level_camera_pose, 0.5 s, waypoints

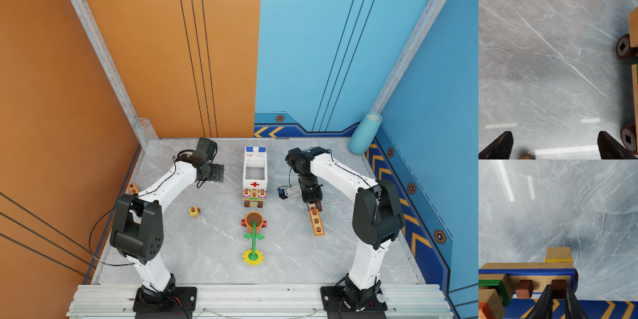R 271 770 449, 28 96 -2, -1 2 100, 13. L -127 735 548, 4 86 51, 100 -1 -7, 84. Camera 871, -1 76 65, 100 1 0
R568692362528596498499502600013 L468684387504586551600499493084

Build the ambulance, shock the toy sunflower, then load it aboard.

R583691365536593506544478587000
